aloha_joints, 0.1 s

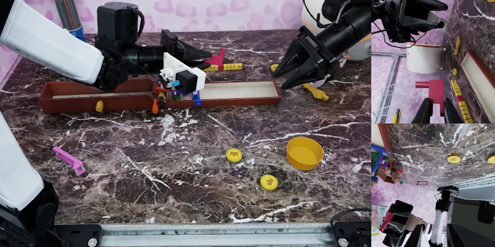R joints 6 100 76 -76 -52 63, 267 -140 162, -20 76 -61, -91 -38 -18, 27. L joints -27 92 40 36 45 93, 315 13 177, 29 -94 -20, -22 15 -97, 18. Camera -219 45 540, 70 1 -72, 0 -100 -2
[-0.474, 1.605, 0.706, 0.622, 0.791, 1.616, 0.20, 0.105, 1.748, 1.322, -1.323, -0.904, 1.106, 0.30]

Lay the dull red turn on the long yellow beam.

[-0.524, 1.556, 0.631, 0.819, 0.906, 1.754, 0.13, 0.105, 1.748, 1.322, -1.323, -0.904, 1.106, 0.30]
